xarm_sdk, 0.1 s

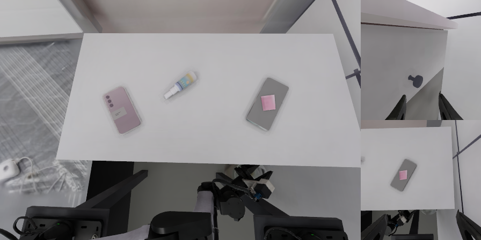R 279 -355 468, 48 0 -88, -1 -100 0, 92. L 163 -299 49, 60 -80 10, -80 -60 -1, 42. Camera 229 7 553, 21 2 -98, 3 -100 -1
right.set_servo_cartesian([279.0, -355.1, 468.0, -180.0, -28.5, -0.4])
right.set_gripper_position(850)
left.set_servo_cartesian([163.1, -299.1, 48.9, -5.4, -84.1, 132.2])
left.set_gripper_position(390)

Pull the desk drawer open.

right.set_servo_cartesian([279.0, -355.1, 468.1, -180.0, -28.5, -0.4])
left.set_servo_cartesian([176.0, -307.8, 48.0, -5.4, -85.0, 132.2])
left.set_gripper_position(384)
